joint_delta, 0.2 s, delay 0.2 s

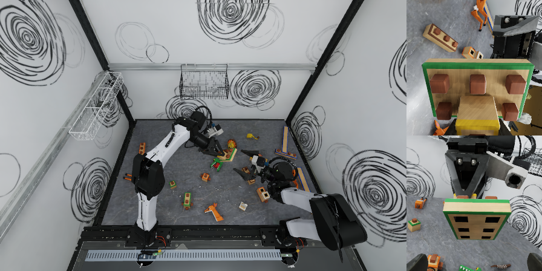R joints 11 76 17 66 -51 -10, 279 -112 213, 45 89 7, 85 -45 27, 92. L joints -29 114 109 -70 55 -2, 301 -19 233, -26 -79 -55, -44 -41 80, 32. Camera -126 65 886, 64 -1 -77, 0 -100 1

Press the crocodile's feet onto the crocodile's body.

R524507516491527495500 L498499511497507504486
